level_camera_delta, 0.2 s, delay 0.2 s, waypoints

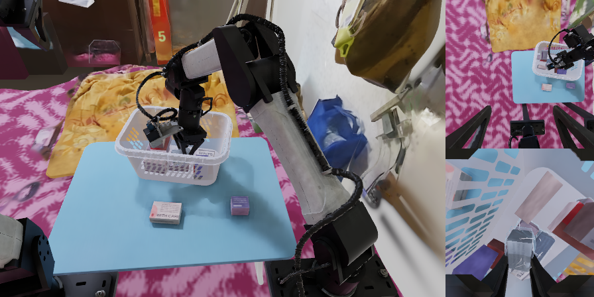R -82 523 548, -13 97 -19, -48 10 87, 30. L -316 172 412, -1 90 43, 100 -1 6, 94. Camera 576, 3 67 74, 100 -5 0

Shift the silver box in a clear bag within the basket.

R499500500500500501499 L501499500500501500499
